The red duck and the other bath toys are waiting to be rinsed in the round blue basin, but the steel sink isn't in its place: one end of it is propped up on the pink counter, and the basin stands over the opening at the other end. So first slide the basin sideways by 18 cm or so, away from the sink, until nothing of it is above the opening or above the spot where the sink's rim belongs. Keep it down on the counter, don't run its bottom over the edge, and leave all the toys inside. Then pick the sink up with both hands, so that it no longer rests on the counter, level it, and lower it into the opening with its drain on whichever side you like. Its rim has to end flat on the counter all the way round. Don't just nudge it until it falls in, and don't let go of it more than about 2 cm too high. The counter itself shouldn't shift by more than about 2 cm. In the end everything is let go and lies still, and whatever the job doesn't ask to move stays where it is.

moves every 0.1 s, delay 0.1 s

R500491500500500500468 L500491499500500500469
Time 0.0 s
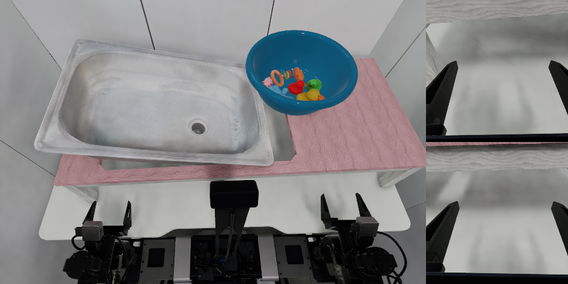C559 R587669307499497600600502501097 L421674304497507600600506502097

R500482500499500499468 L500482498501500500469
R500462501498499499482 L500461495501500499482
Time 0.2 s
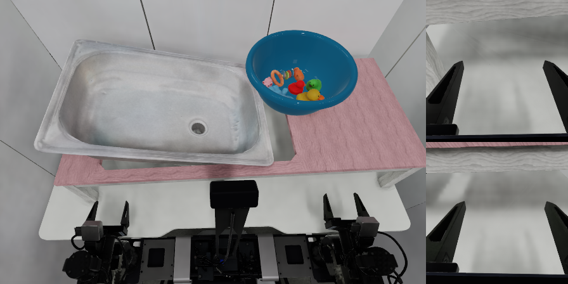C559 R587668307499497600600502501076 L421672304497507600600506502077

R500447502497498499500 L501447493
R496435510495495495500 L501433493502500499500
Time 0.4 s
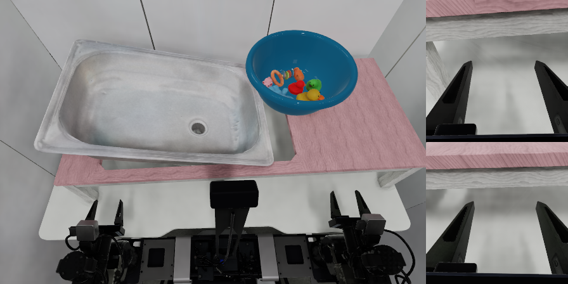C559 R587660307500499600600502500066 L421664303497507600600505502067

R492433516493494492500 L500430493
R485438526489491489500 L500429494501500499500
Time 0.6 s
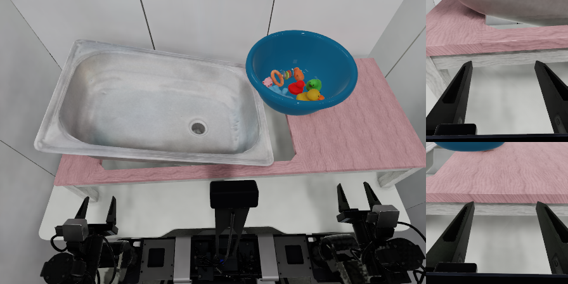C559 R586647309496502600600497504066 L422651301497505600600505503067

R482441534486489486500 L500428494502501499500
R477449542485489485500 L500429495
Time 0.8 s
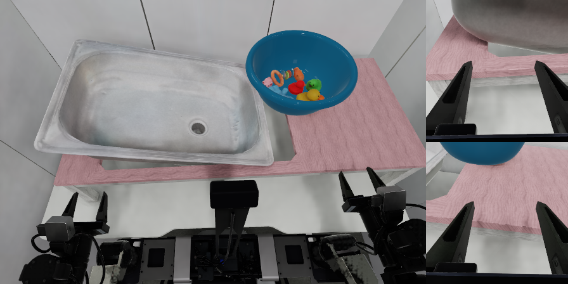C559 R583635314489510599599488512066 L422637299497504600600504503067

R471454547486487484500 L501429495501501498500
R452464549486479482500 L500429497
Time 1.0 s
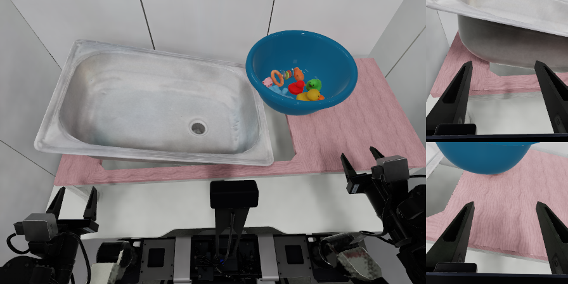C559 R580625321486520597596479518066 L422624298498503600600503502067

R455470553488485482500 L499429498501500499500
R449484550488484482500 L500435500502500498500
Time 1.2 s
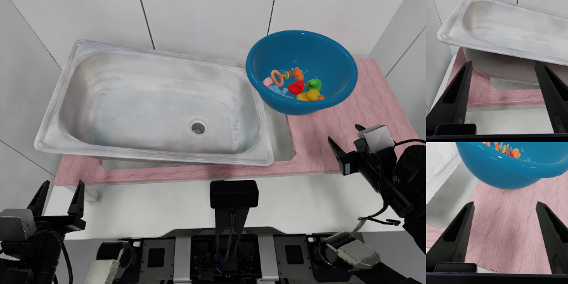C559 R571618330477531592589469532066 L422610296498502600600502502067

R444491548489483482500 L500442502
R444501542491484483500 L500460504
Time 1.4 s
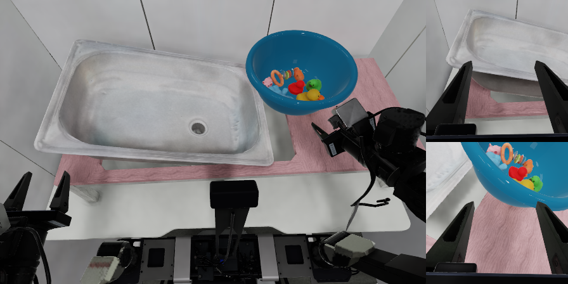C559 R561615339472541587580461544066 L422598296498501600600501502067

R444507538492486484500 L500473505501501499500
R458510525494489488500 L500489504
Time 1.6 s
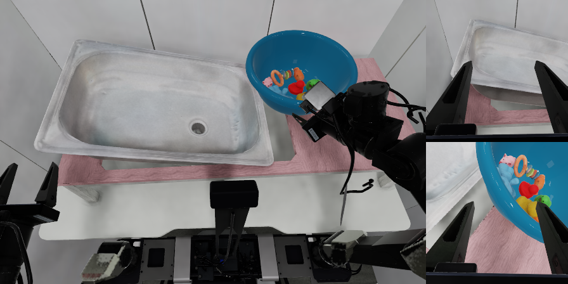C559 R550615347469549581570454555066 L422590296498500600600500502067

R469508516497492492500 L500495501
R486505506498497496500
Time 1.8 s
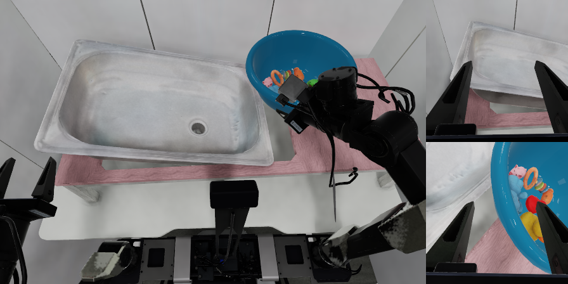C559 R542617351467554577563451561066 L422589297498500600600500502067

R494500502
hold
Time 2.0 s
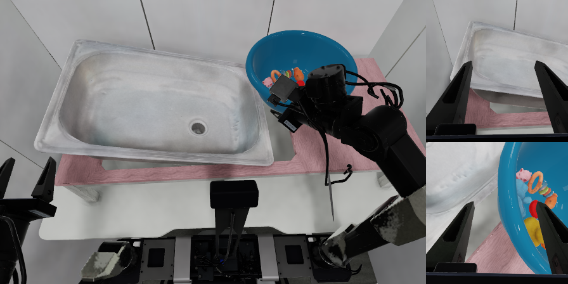C559 R540618352467556576560450562066 L422589297498500600600500502067

hold
hold
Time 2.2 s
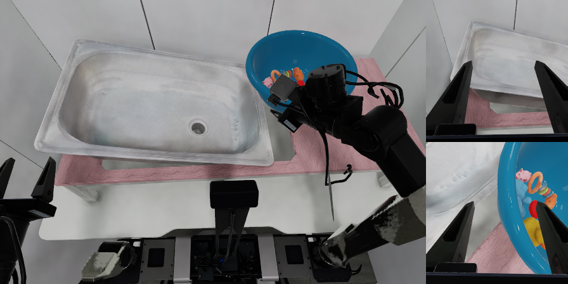C559 R540618352467555576560450562066 L422589297498500600600500502067

hold
hold
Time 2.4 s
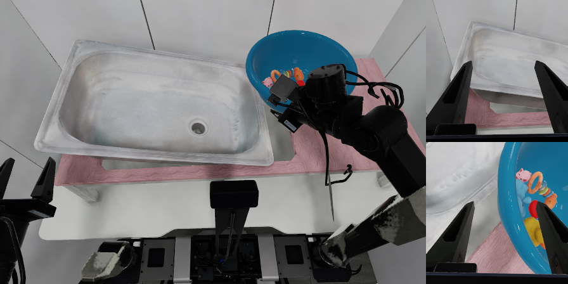C559 R540618352467555576560450562066 L422588297498500600600500502067

hold
R496507511
R493514523
R491521529499499499500
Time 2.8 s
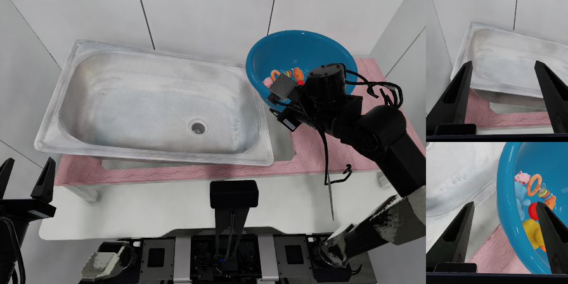C559 R539618354466554577561450562066 L422588297498500600600500502067

R492523529
R495516522
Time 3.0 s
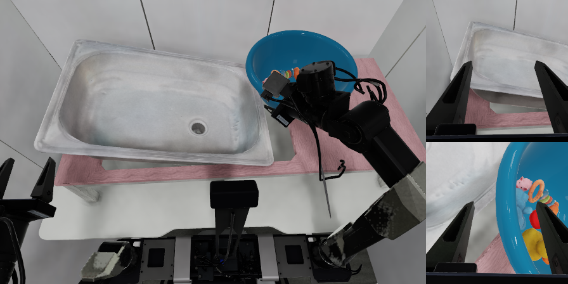C559 R537622359466555576560450563066 L422588297498500600600500502067

R497511515
R499507508
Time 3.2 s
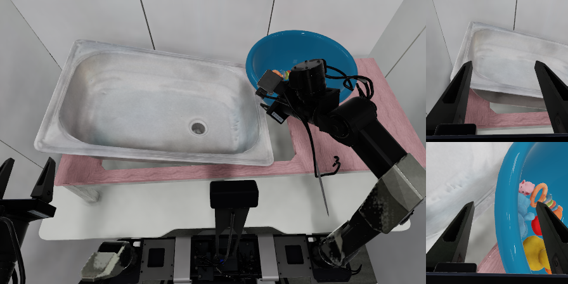C559 R535625364466556576560450563066 L422588297498500600600500502067

R501502504
R501501502
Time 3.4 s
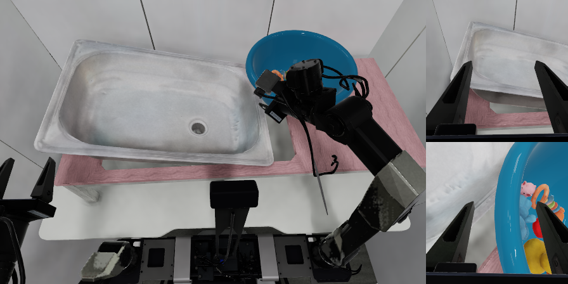C559 R535626364466556576559450563066 L422588297498500600600500502067

R502501502
R501500501
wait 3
R501500501500500500460
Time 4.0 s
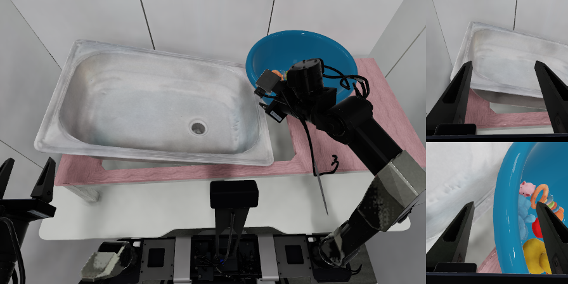C559 R535626364466556576560450563066 L422588297498500600600500502067

R500500500500500500460
R500500500500500500460
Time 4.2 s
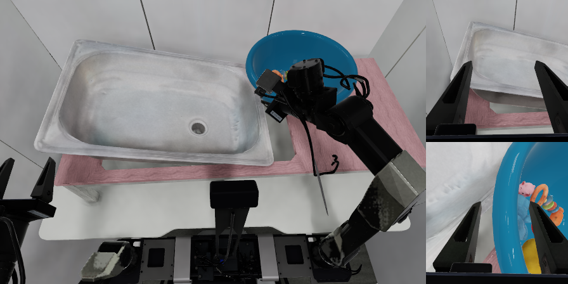C559 R535626365466556576560450563032 L422588297498500600600500502067

R500500500500500500467
R500501500500500500474
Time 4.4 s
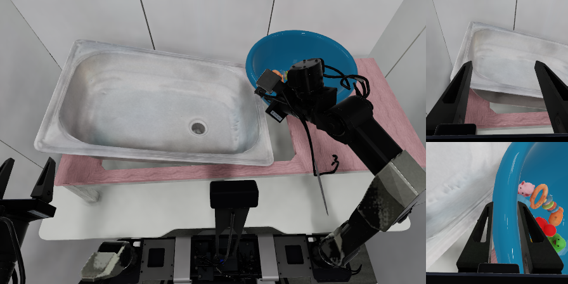C559 R535626365466556576560450563027 L422588297498500600600500502067

R500500500500500500474
R500501500500500500474
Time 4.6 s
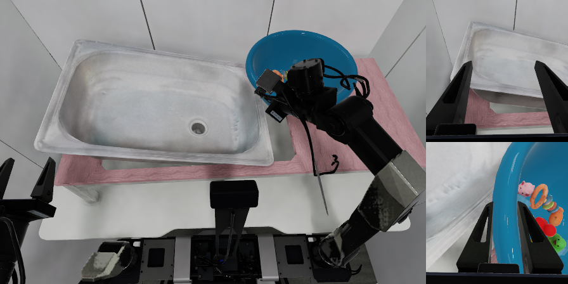C559 R535626365466555576560450563027 L422588297498500600600500502067

R504500500
R509500500
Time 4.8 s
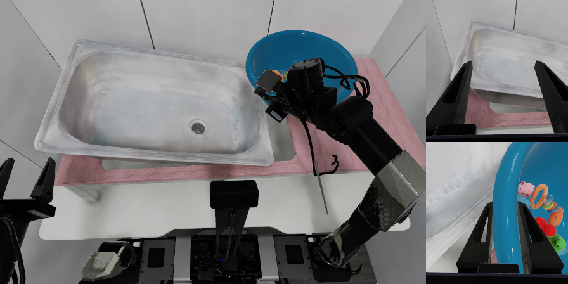C559 R535626365466555576559450563027 L422588297498500600600500502067

R521501500
R531501502
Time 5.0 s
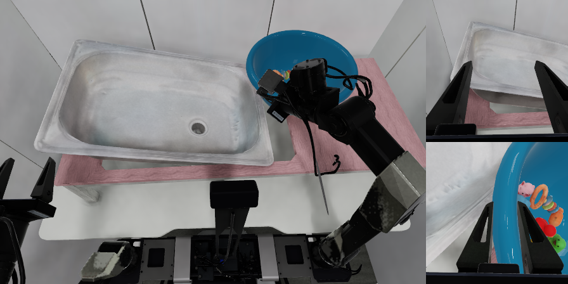C559 R537625364464555575558450564027 L422588297498500600600500502067

R544501502500503499490
R551501502500503499490
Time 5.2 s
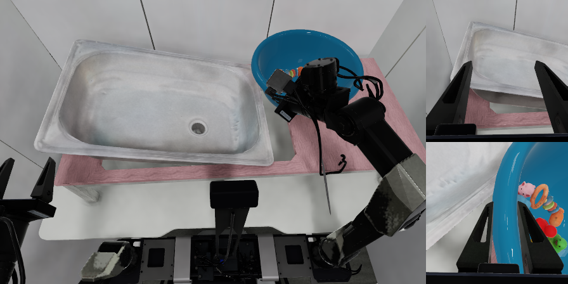C559 R542626365463555575558450565027 L422588297498500600600500502067

R555501501500504499490
R556501502500504499490
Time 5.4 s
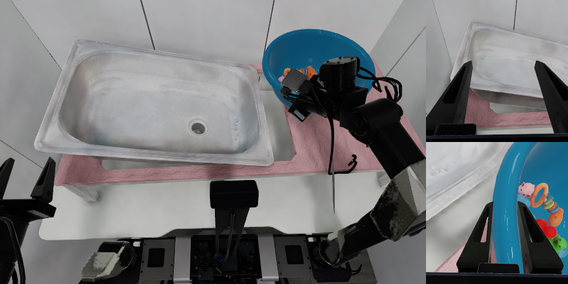C559 R551625365463555575558450565027 L422588297498500600600500502067

R555501502500504499490
R555501502500504499490
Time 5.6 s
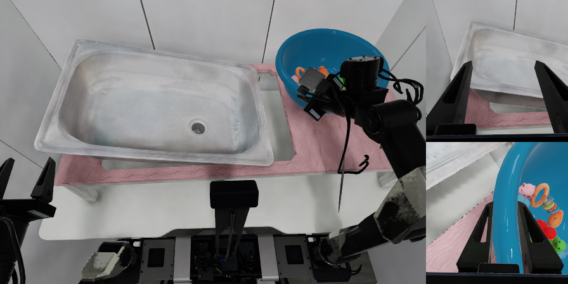C559 R560625366463555575558450565027 L422588297498500600600500502067

R549501502499504499490
R543501501499504499490
